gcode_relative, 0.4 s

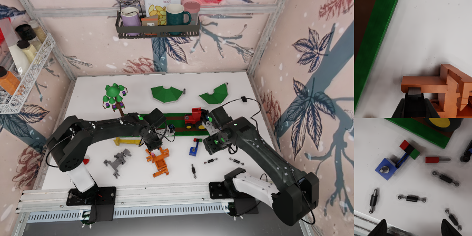R 164 -225 132, 23 11 -97, 42 -91 -1, 63. L 215 25 56, 10 -23 -97, -92 -40 0, 23. Camera -193 -48 893, 55 -3 -83, -4 -100 0

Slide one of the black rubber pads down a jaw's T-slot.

T1 G91 G1 X0.0 Y0.0 Z0.0 A0.0 B0.0 C0.0 S63.5
T2 G91 G1 X-1.0 Y-0.3 Z-6.9 A-0.3 B-0.3 C0.0 S12.5
